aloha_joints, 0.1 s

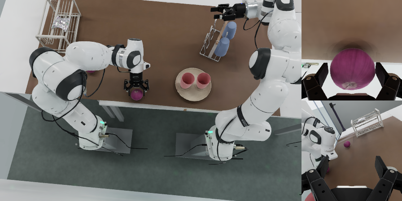R joints -12 20 -1 -101 76 77 -98, 588 -253 308, -12 99 -9, 90 7 -42, 83. L joints -41 -2 -3 -145 -27 112 -27, 182 132 27, -63 -4 -78, 8 -100 0, 87. Camera -217 21 1193, 31 2 -95, 8 -100 1
[-0.717, -0.030, -0.057, -2.533, -0.473, 1.951, -0.472, 0.99, -0.201, 0.345, -0.022, -1.755, 1.329, 1.336, -1.714, 0.94]

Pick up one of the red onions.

[-0.718, -0.030, -0.057, -2.533, -0.473, 1.951, -0.472, 0.95, -0.201, 0.345, -0.022, -1.755, 1.329, 1.336, -1.714, 0.94]
